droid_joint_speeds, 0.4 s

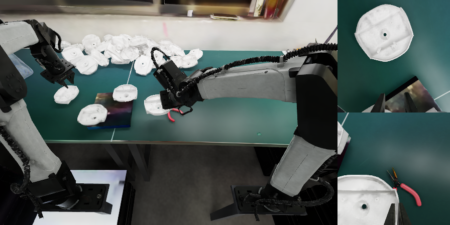R joints 50 105 72 -24 19 28, 338 -1 104, 59 18 -79, 27 -96 -2, 5. L joints 17 115 100 -63 -3 -43, 412 441 123, 18 10 -98, 85 -51 10, 25. Camera -86 3 563, 62 1 -79, 1 -100 0

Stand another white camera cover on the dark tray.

[0.19, 0.30, 0.44, -0.19, 0.05, 0.10, 1.00, 0.14, 0.20, 0.30, -0.23, 0.05, -0.17, 0.73]
